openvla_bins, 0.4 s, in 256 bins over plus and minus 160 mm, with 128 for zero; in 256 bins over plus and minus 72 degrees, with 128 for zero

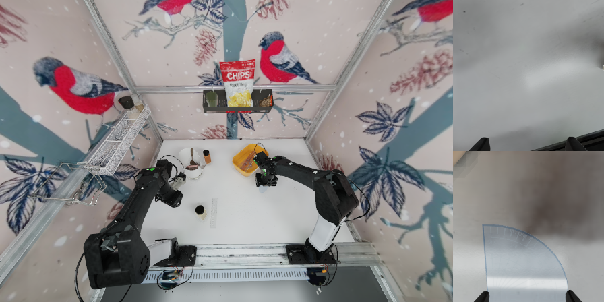R 214 191 814, 4 55 84, 100 -3 -2, 55. L -256 243 678, 1 65 76, 91 31 -28, 54. Camera 798, -1 -65 -76

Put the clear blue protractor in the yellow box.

127 127 128 128 128 128 42 128 128 128 128 128 128 156
